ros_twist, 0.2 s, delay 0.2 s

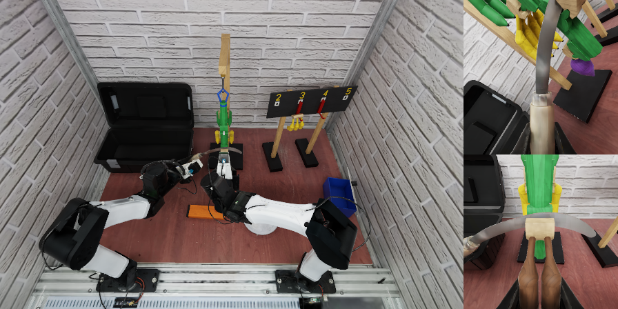R 336 -20 218, 95 2 -31, 2 -100 0, 37. L 391 105 197, 84 -54 -13, -44 -52 -73, 22. Camera -140 -39 904, 62 -1 -79, 0 -100 1

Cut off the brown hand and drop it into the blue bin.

right_twist: {linear: {x: -0.009, y: -0.005, z: 0.006}, angular: {x: 0.00, y: 0.06, z: -0.03}}
right_gripper: {position: 0.031}
left_twist: {linear: {x: 0.004, y: 0.003, z: 0.040}, angular: {x: -0.13, y: -0.10, z: 0.04}}
left_gripper: {position: 0.000}
